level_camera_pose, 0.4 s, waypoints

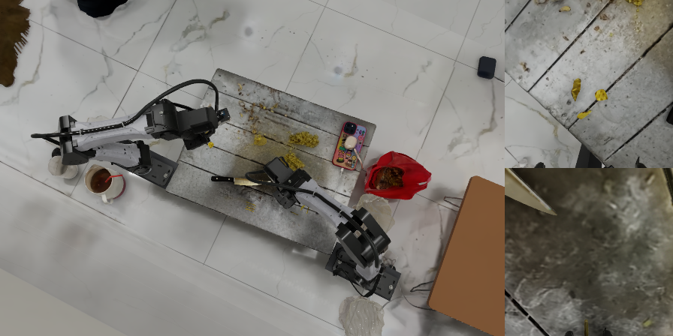R 122 1415 170, 0 100 1, 74 -1 67, 15. L -146 1241 337, 25 95 19, 38 9 -92, 50. Camera 1428, 0 98 18, 100 0 0
R530854293500600501574499567015 L464810334525595519538509408050

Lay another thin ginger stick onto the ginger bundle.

R530853293500600501574499567000
